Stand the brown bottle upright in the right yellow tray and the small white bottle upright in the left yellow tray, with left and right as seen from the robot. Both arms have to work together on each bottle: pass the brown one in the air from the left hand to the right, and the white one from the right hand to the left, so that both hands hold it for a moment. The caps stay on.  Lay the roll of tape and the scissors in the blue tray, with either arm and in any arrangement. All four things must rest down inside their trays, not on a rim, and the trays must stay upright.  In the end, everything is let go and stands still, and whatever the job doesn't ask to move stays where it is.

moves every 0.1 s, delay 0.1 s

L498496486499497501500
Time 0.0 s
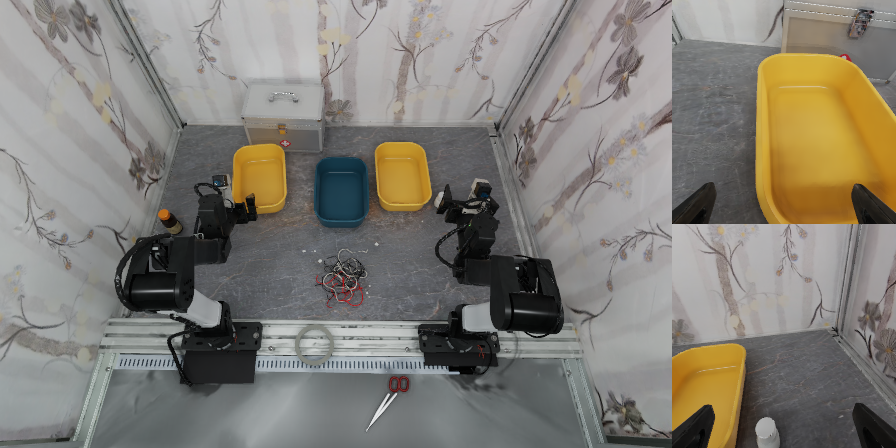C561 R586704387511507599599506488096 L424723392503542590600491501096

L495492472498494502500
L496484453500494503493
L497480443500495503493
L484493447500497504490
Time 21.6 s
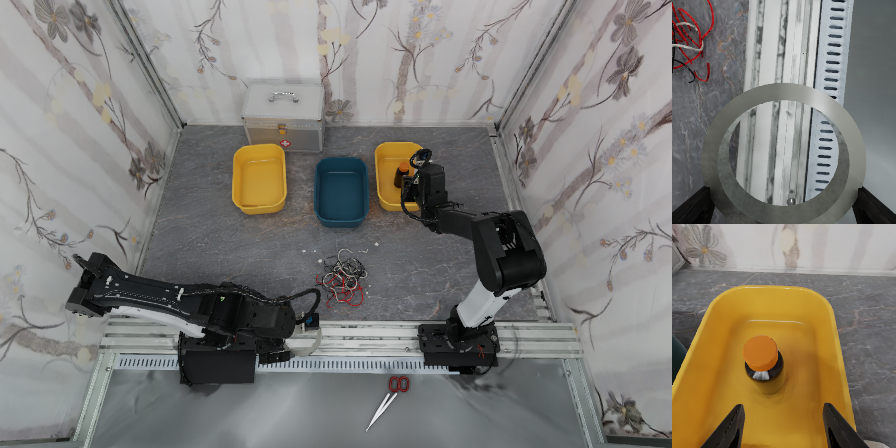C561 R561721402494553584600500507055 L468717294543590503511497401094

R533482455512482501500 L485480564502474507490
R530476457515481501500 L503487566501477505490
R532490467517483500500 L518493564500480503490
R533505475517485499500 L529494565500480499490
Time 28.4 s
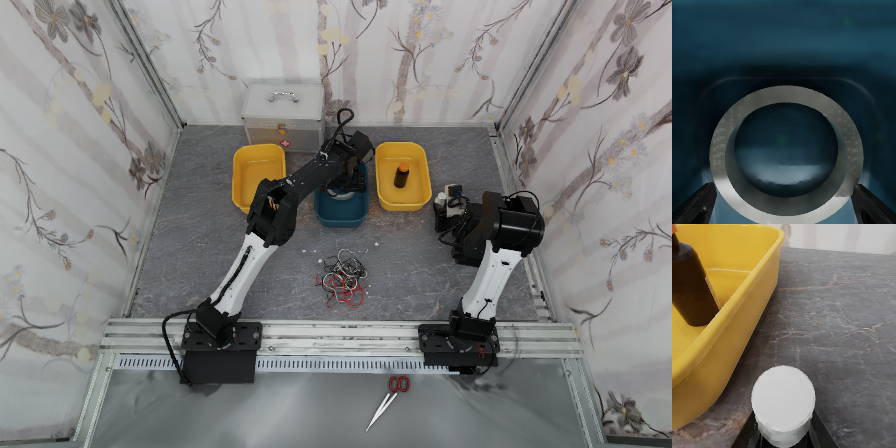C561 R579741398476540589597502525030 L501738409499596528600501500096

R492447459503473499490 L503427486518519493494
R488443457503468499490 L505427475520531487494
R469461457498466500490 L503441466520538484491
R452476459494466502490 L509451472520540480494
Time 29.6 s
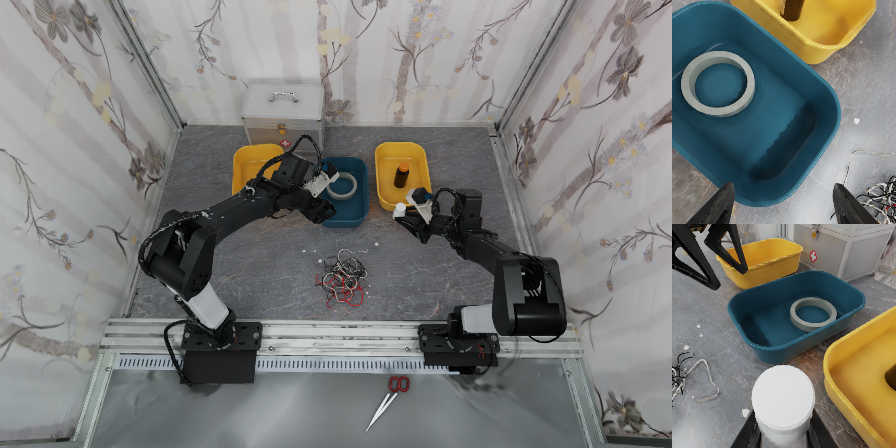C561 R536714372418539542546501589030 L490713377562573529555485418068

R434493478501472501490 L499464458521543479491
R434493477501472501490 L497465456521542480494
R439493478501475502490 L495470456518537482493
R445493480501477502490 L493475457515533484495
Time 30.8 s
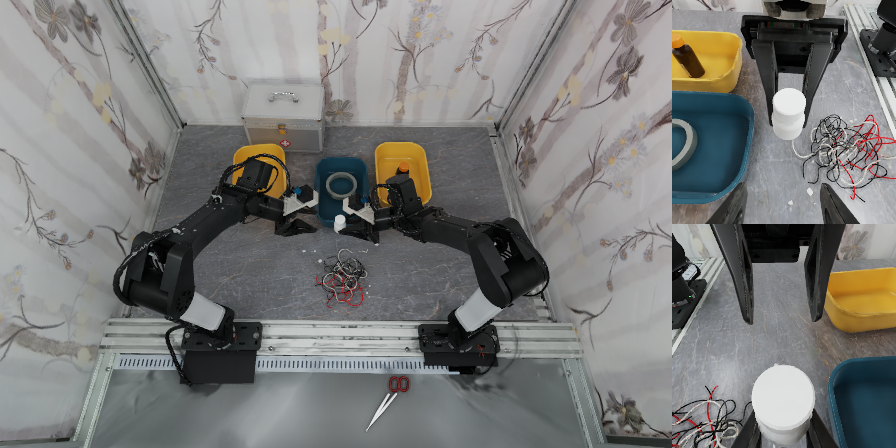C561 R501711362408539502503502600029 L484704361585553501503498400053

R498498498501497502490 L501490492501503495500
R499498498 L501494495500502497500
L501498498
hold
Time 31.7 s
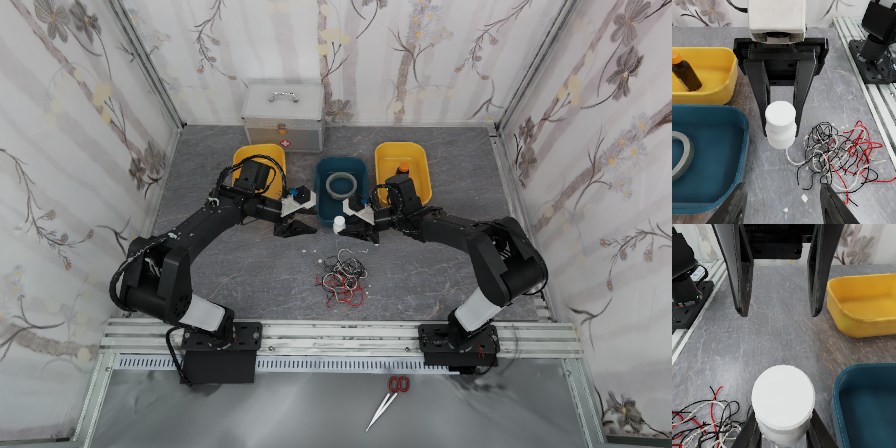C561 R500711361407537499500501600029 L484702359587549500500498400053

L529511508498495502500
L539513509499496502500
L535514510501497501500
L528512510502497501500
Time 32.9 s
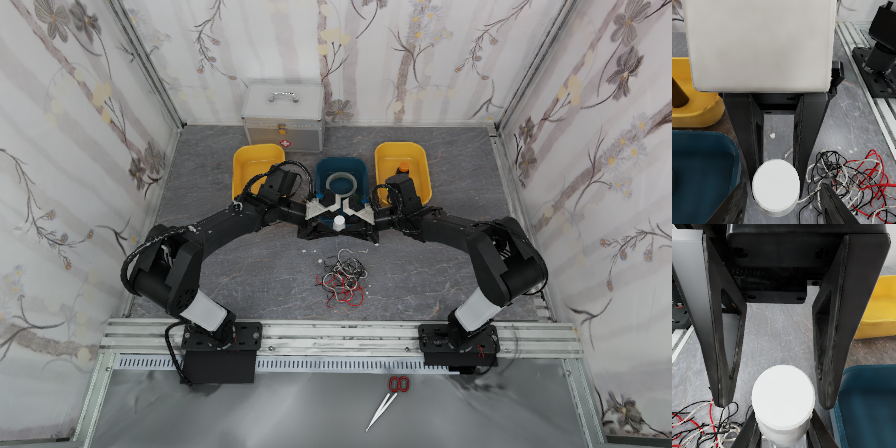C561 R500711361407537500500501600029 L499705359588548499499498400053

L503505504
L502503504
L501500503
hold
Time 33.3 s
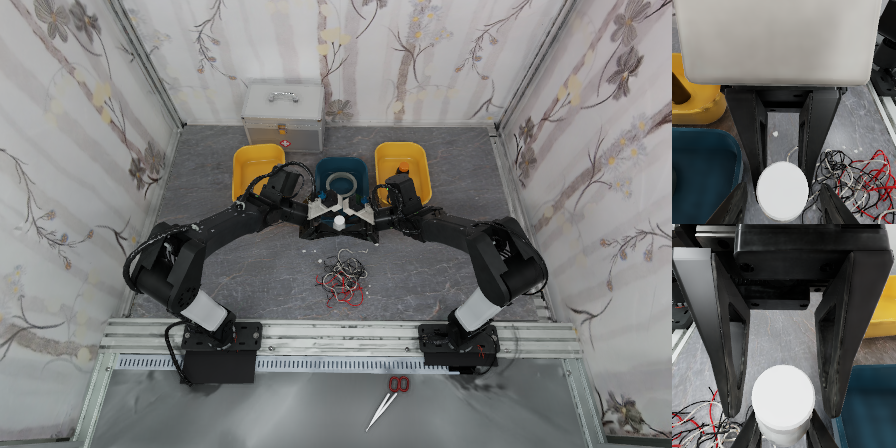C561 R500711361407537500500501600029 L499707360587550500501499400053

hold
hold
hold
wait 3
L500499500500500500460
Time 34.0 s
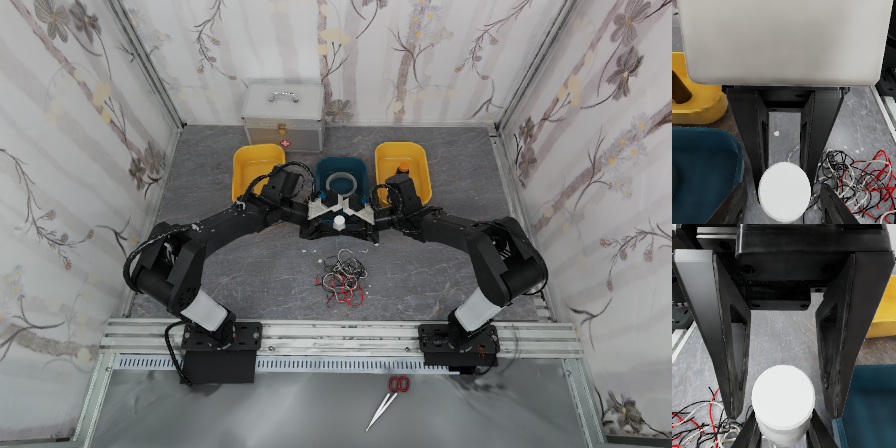C561 R500711361407537500500501600029 L499707360587550500501499400053

L500498500500500500460
L500498500500500500467
L500499500500500500472
L500499500500500500473
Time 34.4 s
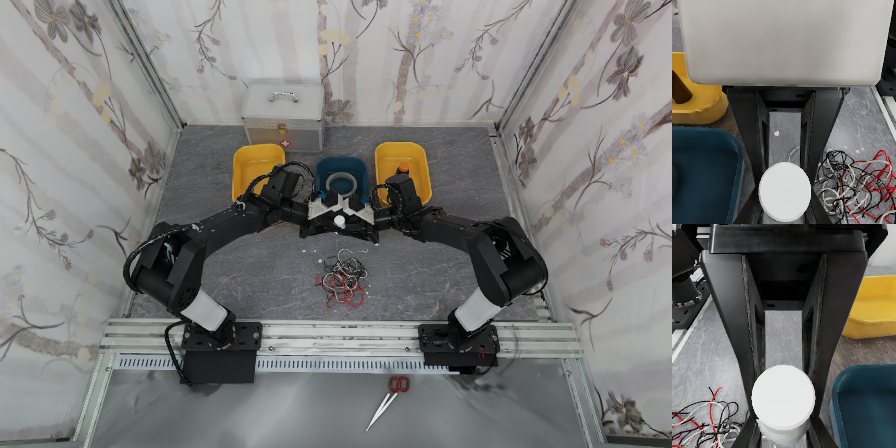C561 R500711361407537500500501600029 L499707360587550500501499400028

L500499500500500500473
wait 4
R500501500500500499526
R500501500500500499526
R500501500500500499523
hold
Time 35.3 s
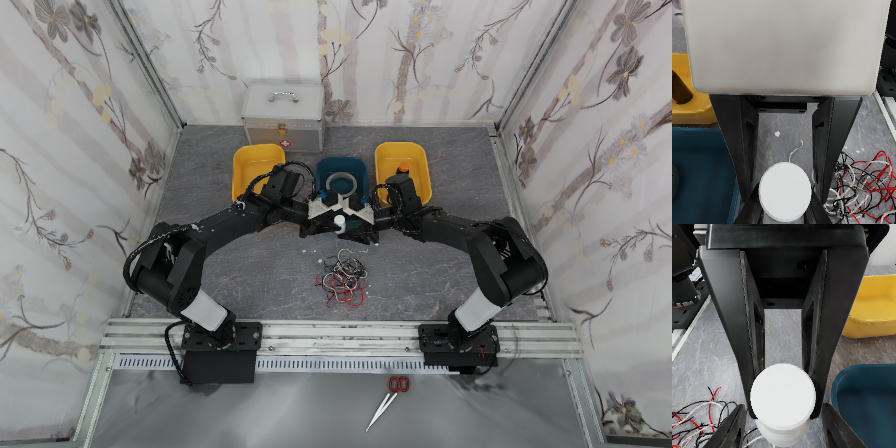C561 R500711361407538500500500600054 L500706361587550501501499400028

hold
hold
R511499497504497501500 L490498499
R522499495508494501500 L479496498500501499490
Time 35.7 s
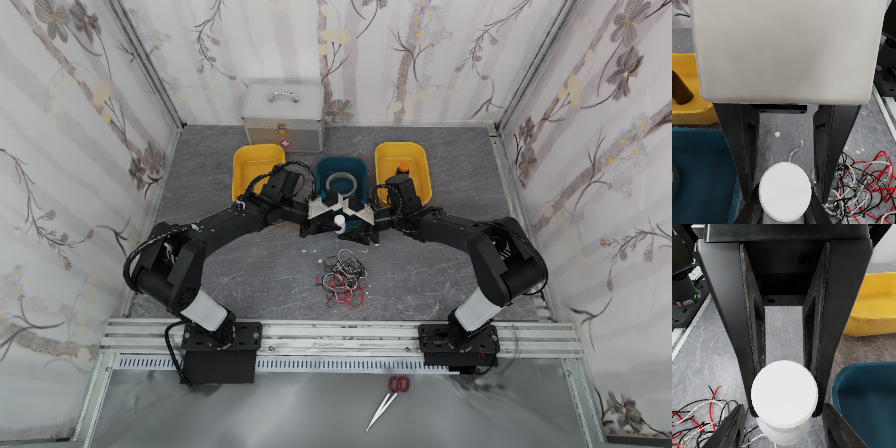C561 R501711361408538500500500600054 L499707360587550500501499400028

R537502483513489497500 L462498513499490500490
R548506470516485492500 L449498529499479500490
R544513449515479485500 L445504541498468500490
R538519433513475479500 L447511549497461501490
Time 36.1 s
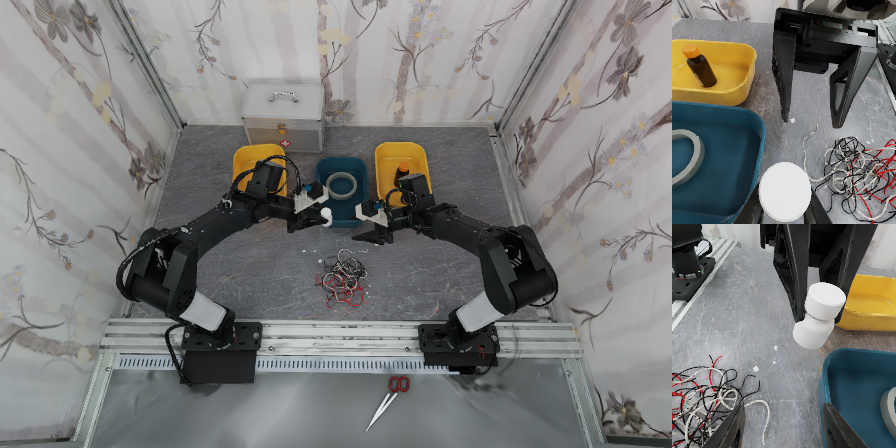C561 R511711359410543500493485599054 L488705367586550511515498401028

R534522425511474475500 L450513555499458501490
R533523424510474473500 L450510559502456501490
R534523425509475472506 L449506560504455500490
R535524428508477470506 L447506560505454500490
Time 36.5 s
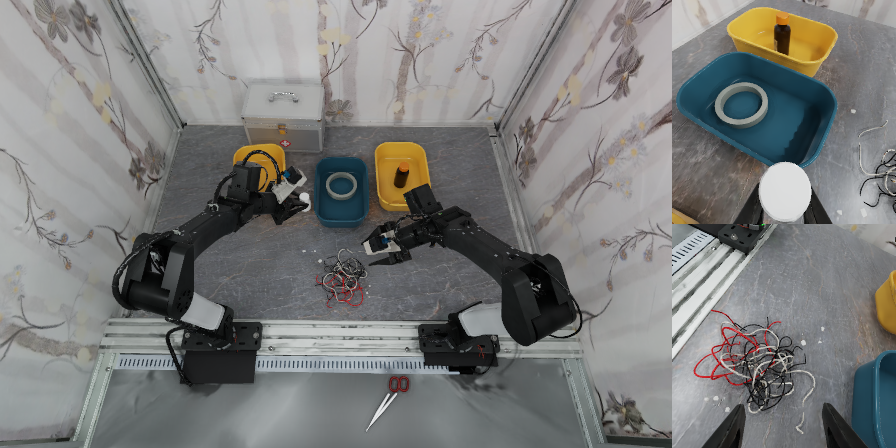C561 R519713338425565487461472588057 L472710383571553546556496417028

R536524431509480470505 L446507559505453500490
R537522435510482470500 L444510558504453500490
R538521439511485470500 L442510556504453500490
R537520444512487470500 L440508555504452500490
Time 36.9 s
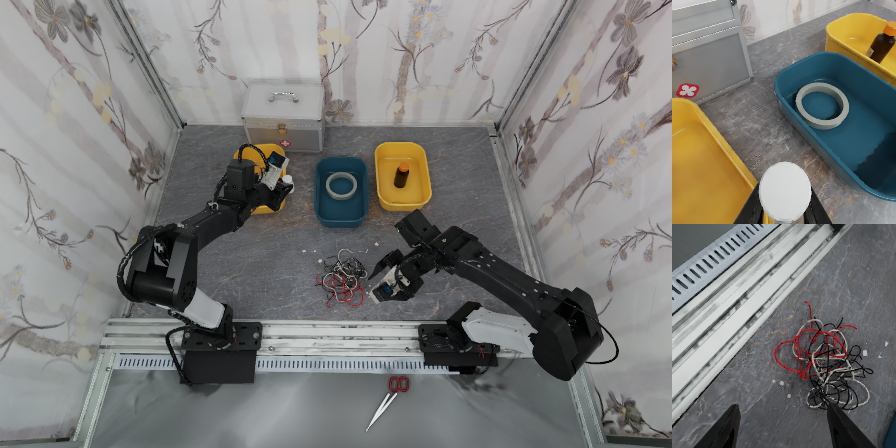C561 R526716317447583483433472569061 L459714399546554571585497447028

R534520445513490471500 L440502557506453500490
R532520447514491473500 L441496559508454501490
R529522446515489475505 L446494556508459501490
R526524447517487477505 L450496550507463501490
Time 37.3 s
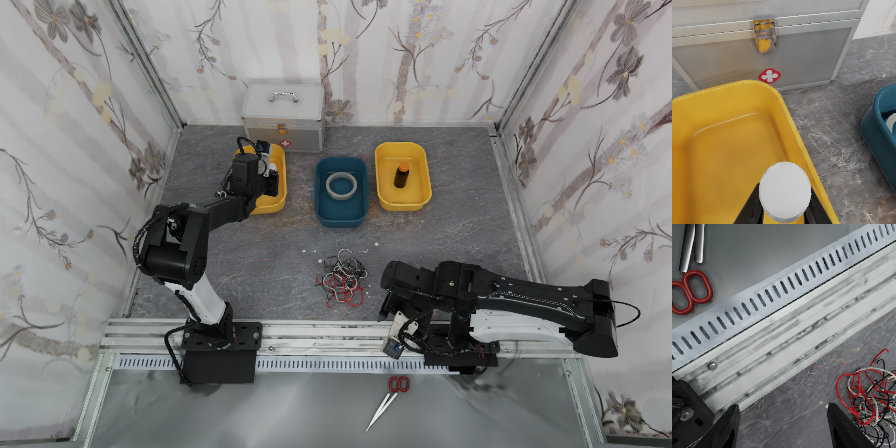C561 R532718293470594485412479542063 L446718415513554583599499485028

R519529455516487479500 L461497539506472500490
R511532463516487481500 L470499530504480500490
R502525476512492487500 L478498518503487501490
R495518480508493493500 L483498510503491501490
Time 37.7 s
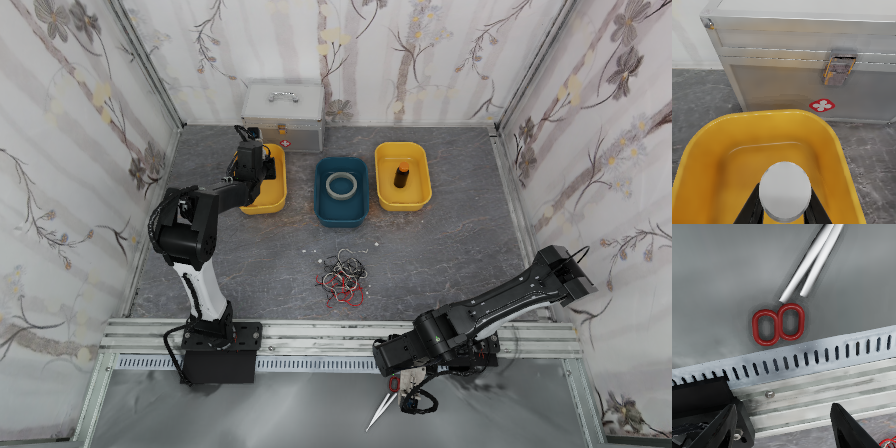C561 R538730278499600498401500516066 L440718426497552586600499504028

R493506488503498499500 L486500504502494501490
R494501494 L487501502501495501490
R496499499 L488501502501495501490
R498499500 L488501502501495501490
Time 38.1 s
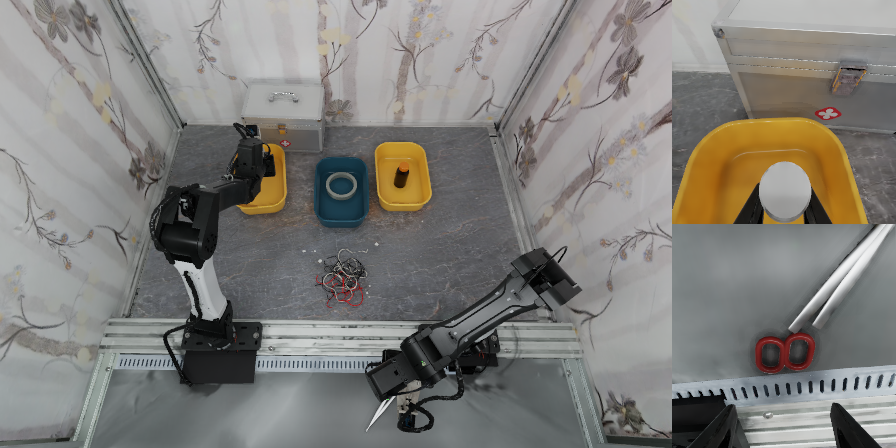C561 R537732275500600500401500512066 L439717426495551586600499506028

L490501502501496501490
L494501502
L497500502
L500498502
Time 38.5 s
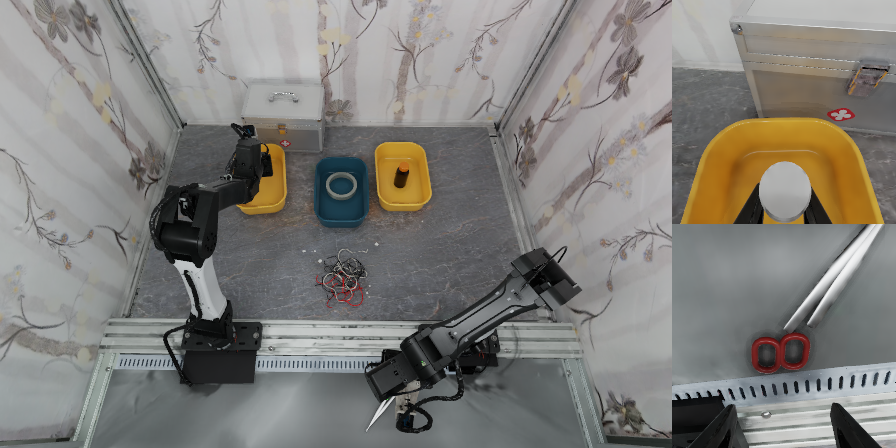C561 R536731275499600500401500514066 L436718427492551585600500510028

L501498501
hold
hold
hold
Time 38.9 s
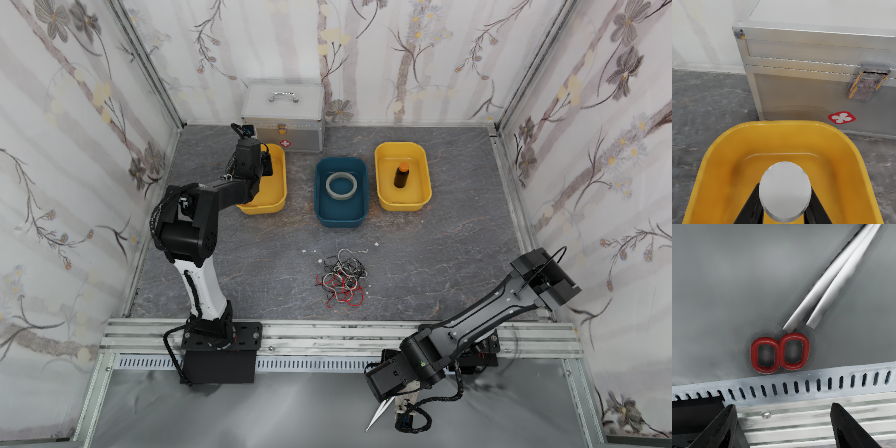C561 R536731275500600500401500514066 L436718427491550586600500510028

hold
hold
R500506496500502500500 L500510500
R499512492500505500500 L500520500501500500490
R499520488500506500500 L499536500
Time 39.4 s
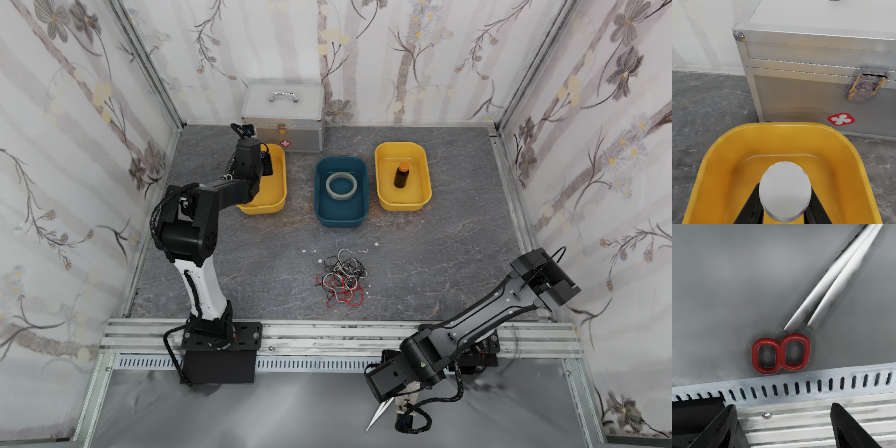C561 R536732274500600500401500515066 L436718428492549587600500510028

R499527486499506501500 L498549497
R500526490499504501500 L498545496
R500522494499502501500 L498533497500500500490
R498515497 L499515500
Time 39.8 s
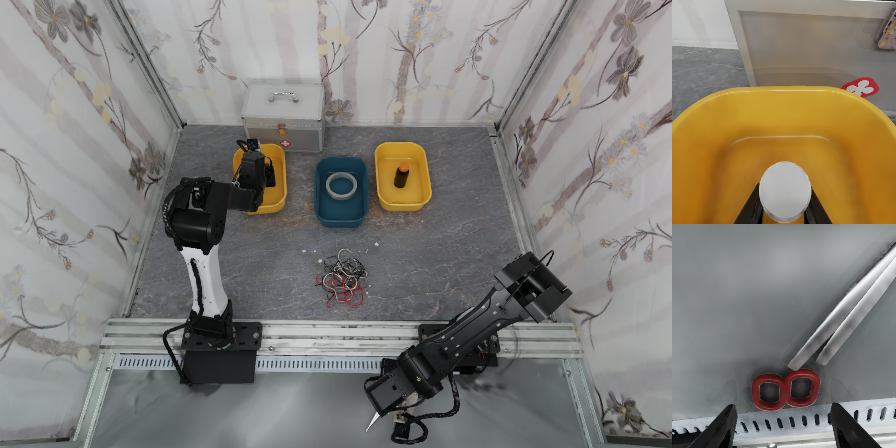C561 R536739271501600501402501518066 L436735426491552585600501510028

R500512499 L499505501
R502510500 L499505499
R503509501 L498507497
R503507502 L498509496
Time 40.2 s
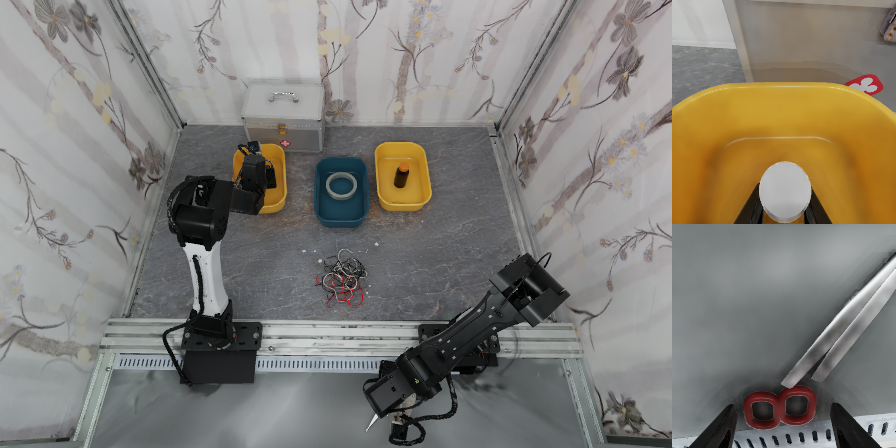C561 R536740270499600500402499518066 L436735428492549587600499510028

R504506502 L498509495
R504506502 L498508495
R504506503 L498508495
R504505502 L498508495
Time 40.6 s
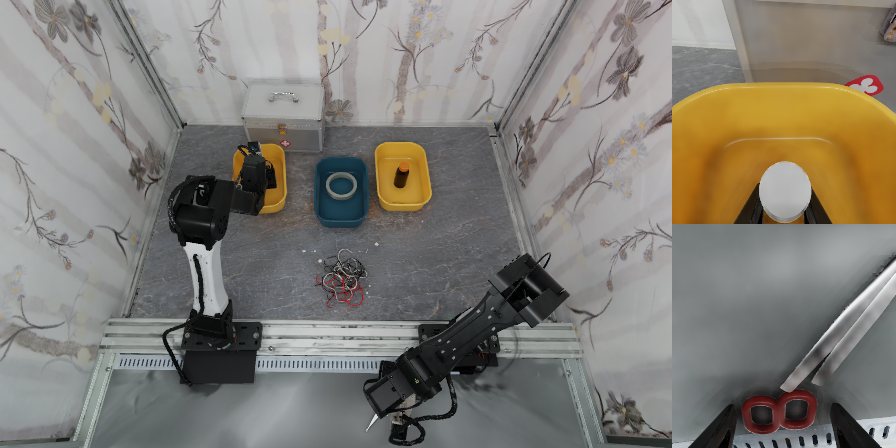C561 R536741270499600500402499518066 L436735428492549587600499510028

R502503501 L498507495
L499505497
L500502499
hold
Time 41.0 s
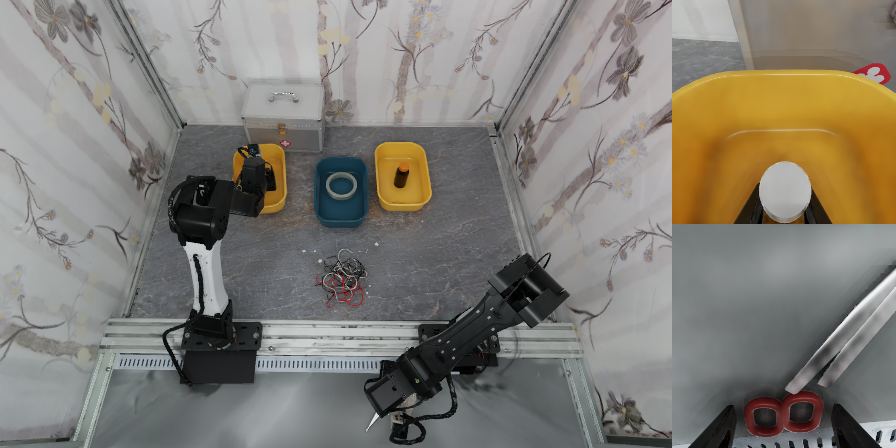C561 R536742270500600500402500518066 L436737427491550586599500510028

hold
hold
R501501500500500499460 L500500500500500500517
R501501500500500499460 L500500500500500500517
R501501500500500500460 L500500500500500500515
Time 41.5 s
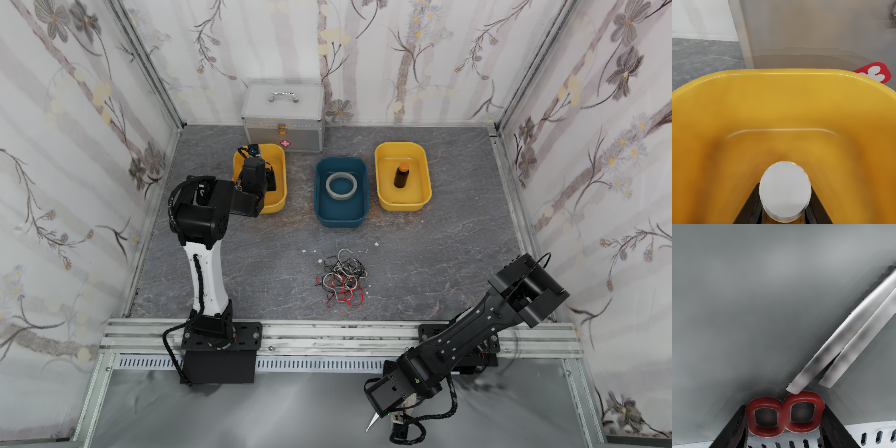C561 R536742270500600500402500518048 L436737427491550586599500510043

R500501500500500500460
R500501500500500500460
hold
hold
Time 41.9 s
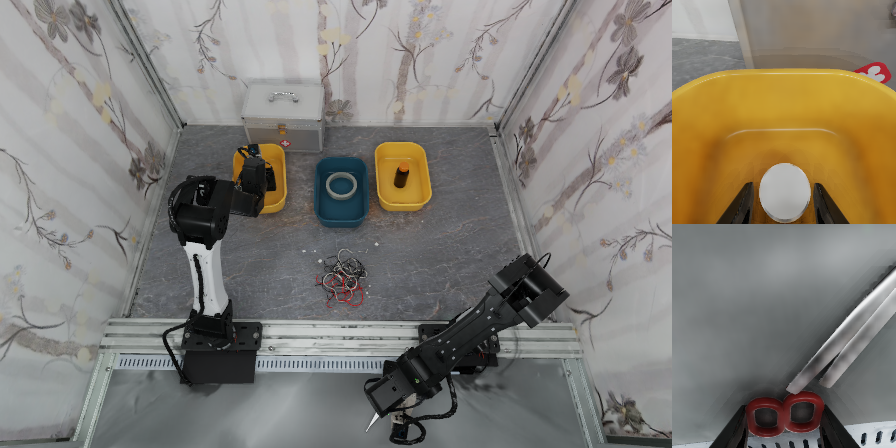C561 R536742270500600500402500518048 L436737427491550586599500510043

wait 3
R502492502501501499490 L500491496
R503483503501502498490 L500481493499500500500
R505467514501512498490 L500464484
R507452524501521499490 L500445478
R505443534500530501490 L499434467
R509445541500534500490 L498435459
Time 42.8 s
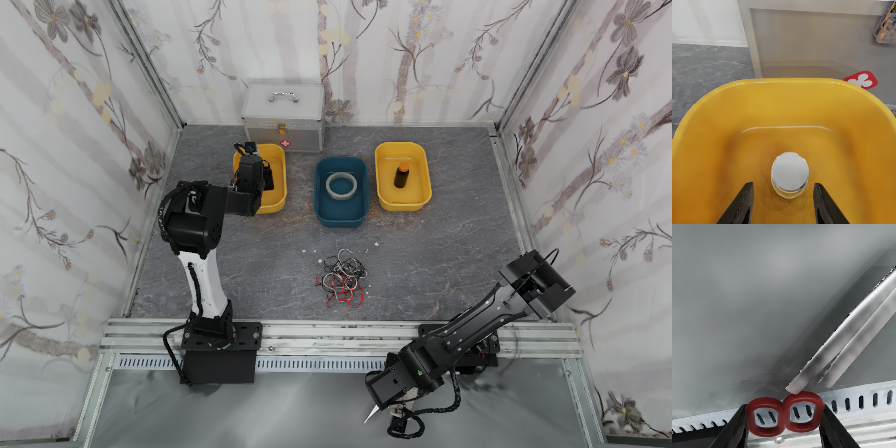C561 R537732275499600499406499534048 L435724422491549587599500510043

R510453548501535497490 L497450453
R510458551501535496490 L497461454495500501500
R503464552501535497490 L499474462495500501500
R497468552500535498490 L500482469495500501500
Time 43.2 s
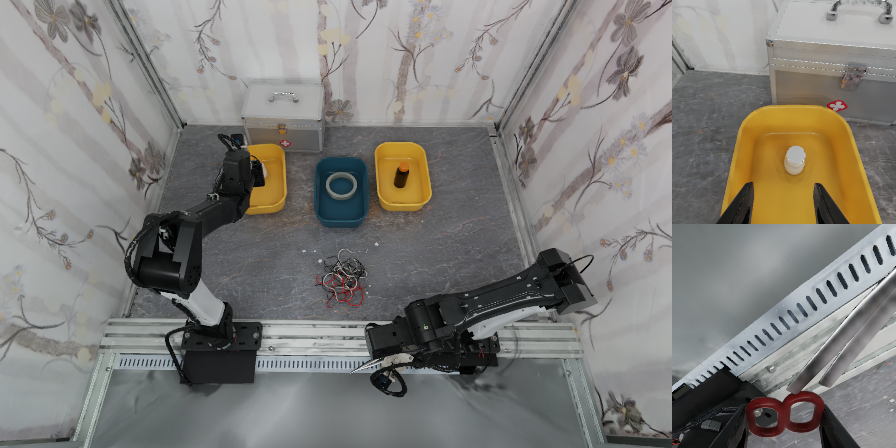C561 R537722290499600500424499565048 L433708411491547588599499511043

R491474552500536499490 L502494478495500500500
R486478552500536500490 L502500485495500500500
R482483551500537501490 L503502490496500500500
R479485552500538501490 L503500492
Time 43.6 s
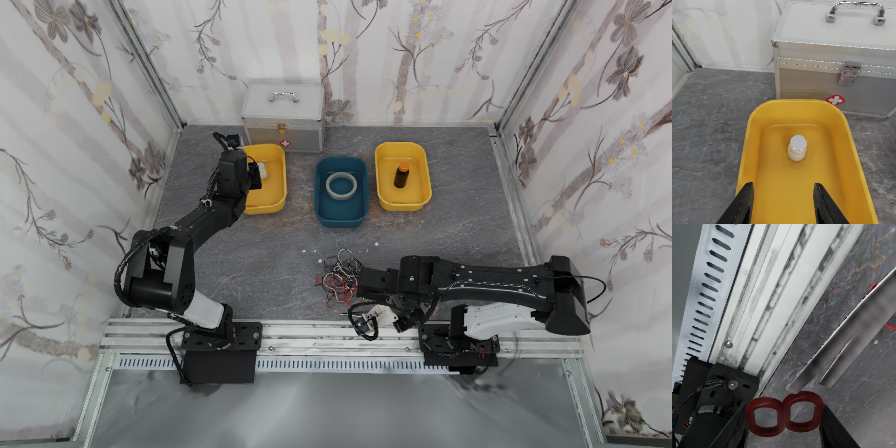C561 R534717310502600500464501593048 L433705406491550586599500511043

R476486551501539502490 L503498493
R473486552502540503490 L503496494
R472486551502541504490 L502496495
R473486552503542504490 L501496497
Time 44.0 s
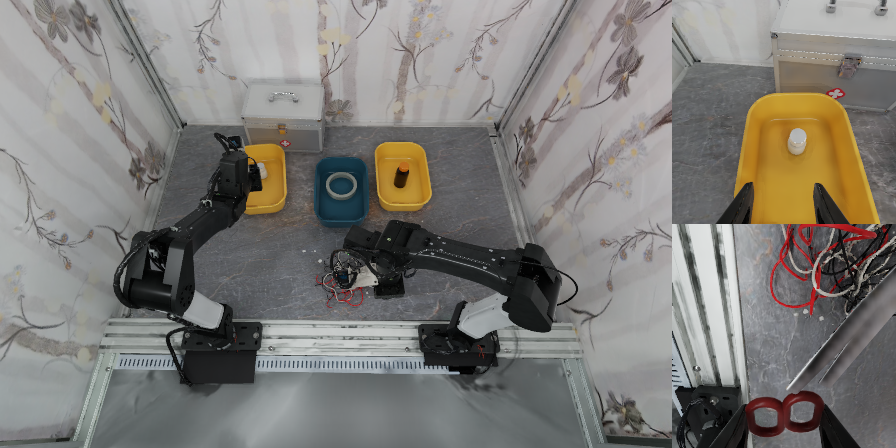C561 R527716326504600499505501600048 L433705405491551586599500510043

R474486552503542503490 L500498499
R475486552503542503490
R475486552502542503490
R477486552502543502490
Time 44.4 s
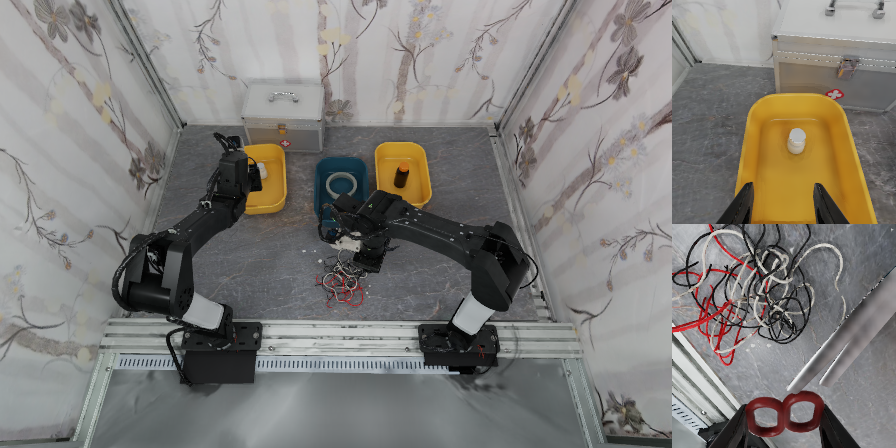C561 R519716343502600499545499589048 L433705404491551586599500511043

R478486552501543501490
R479486551501543500490
R481488552500543500490
R483489552500543500490
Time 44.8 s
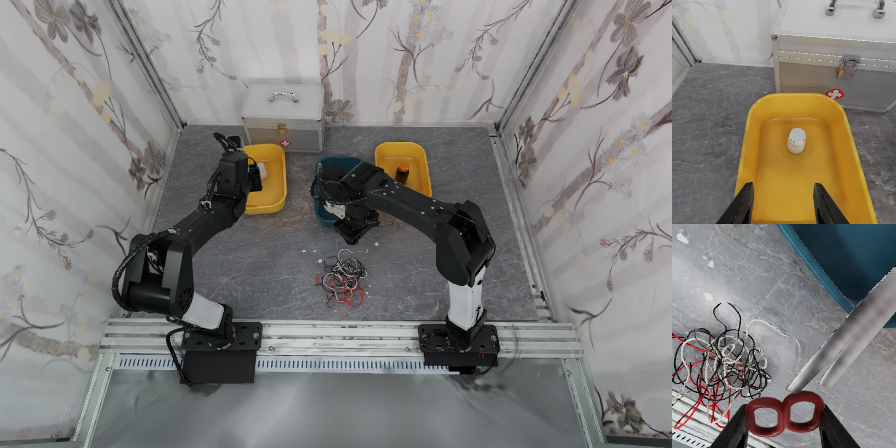C561 R509715360501600501578499563048 L433705404491551586599500511043

R485493552499543500490
R487497551499542499490
R493505543499538499490
R499512535498533499490
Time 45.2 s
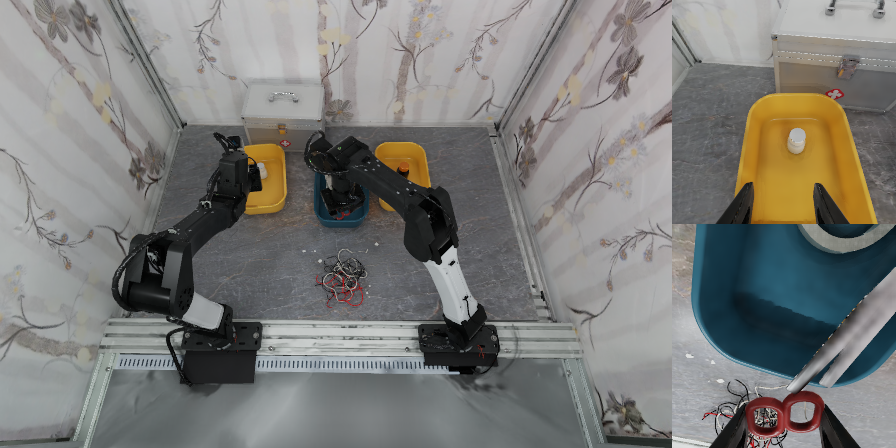C561 R502717377500600502595499532048 L433705404491551586599500511043

R506512522498524498490
R506507518499517499490
R506498510500510500490
R504492506500506500490
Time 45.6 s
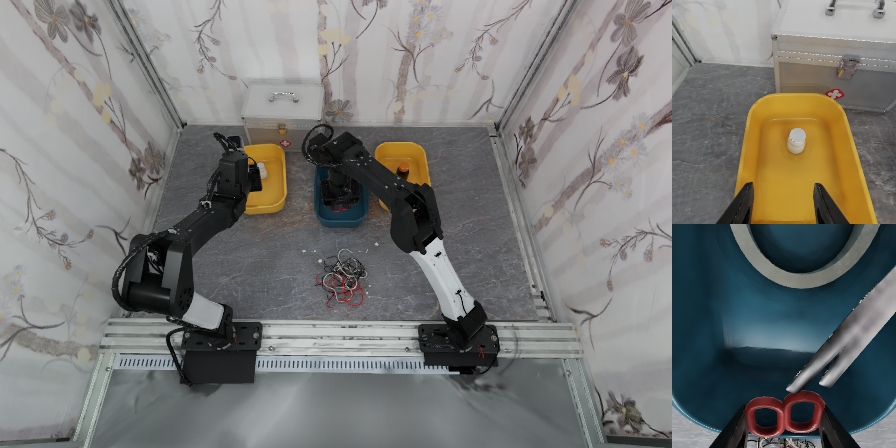C561 R502725385502600499600498508048 L433705404491551586599500511043

R504489504501503501490
R504489503
R505491502
R505491502
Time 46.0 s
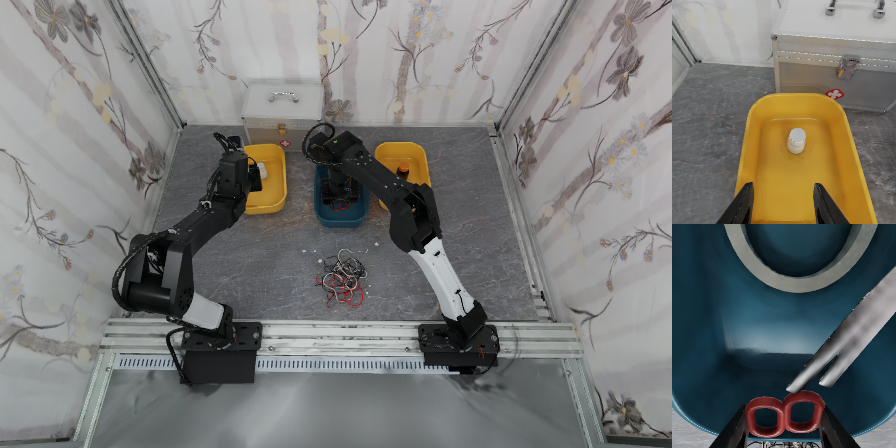C561 R501724385501600499600499506048 L433705404491551586599500511043

R505491502
R503491502
R501491501
R499492501
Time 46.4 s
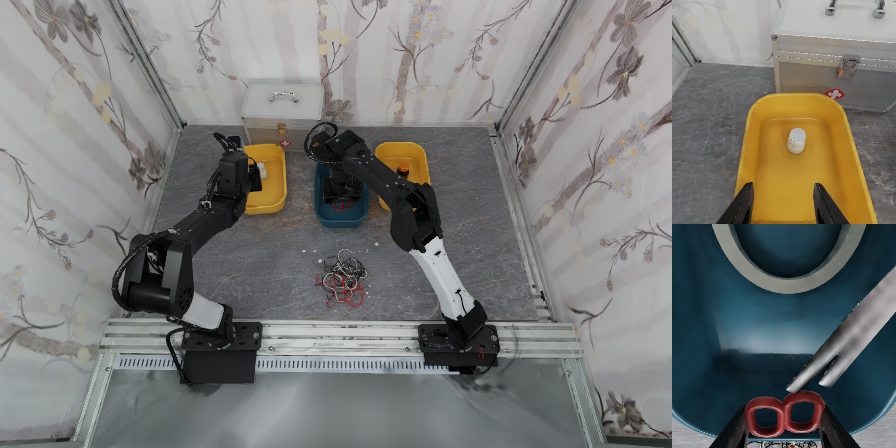C561 R503724386502600499600498505048 L433705404491551586599500511043

R499495500
R500496500
R499496500
R499496500
R499496500
R499496500
R499496500
R499496500
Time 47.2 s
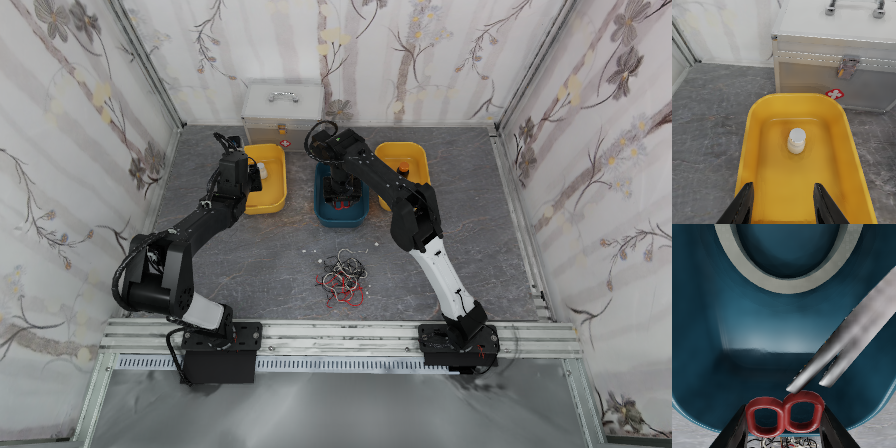C561 R503723386501600499600499505048 L433705404491551586599500511043

R500498500
hold
hold
hold
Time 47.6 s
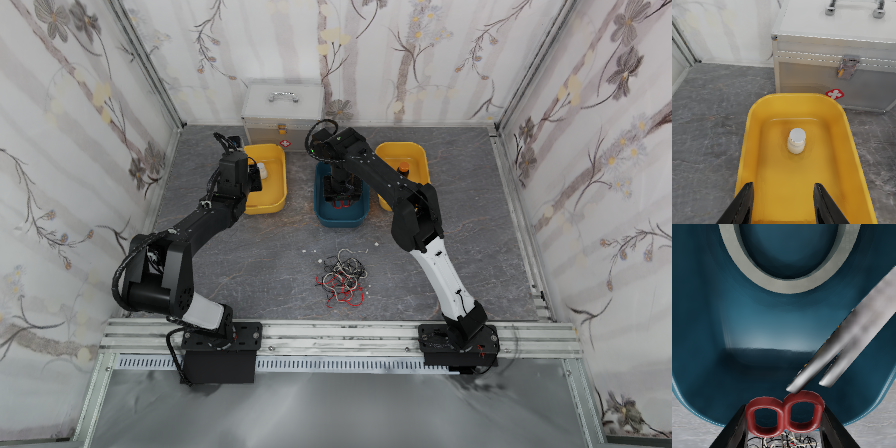C561 R503722386501600500600499505048 L433705404491551586599500511043

R500502500
R500502500
R500502500
R500502500
R500502500
R500502500
R499513500
R499524501499500500490
R499539500498500500490
R498546501
